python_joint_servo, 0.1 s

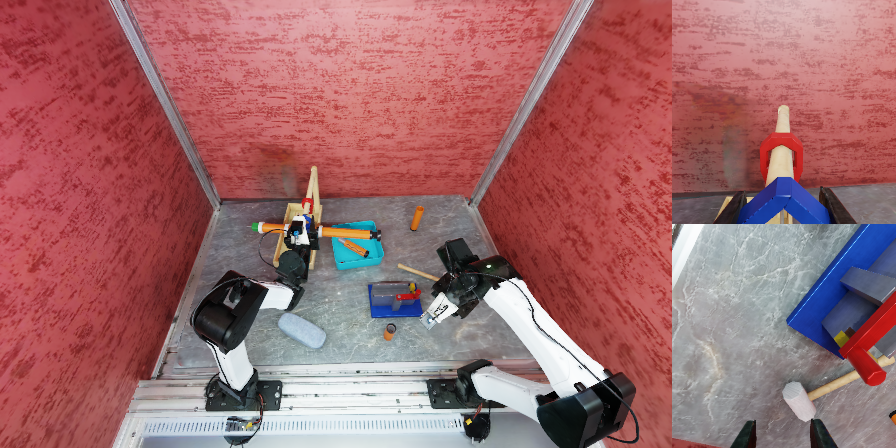R joints 18 66 63 -78 2 -112, 195 -248 167, 17 2 -99, 76 64 14, 32. L joints -28 103 40 77 -23 5, 442 145 238, 97 -7 22, -8 -100 1, 42. Camera -116 51 888, 64 0 -77, -1 -100 0
right.servo_j([0.315, 1.153, 1.106, -1.354, 0.026, -1.959])
right.gripper.move(0.032)
left.servo_j([-0.481, 1.793, 0.693, 1.347, -0.409, 0.080])
left.gripper.move(0.042)

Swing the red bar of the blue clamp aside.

left.servo_j([-0.474, 1.827, 0.725, 1.372, -0.419, 0.076])
left.gripper.move(0.000)
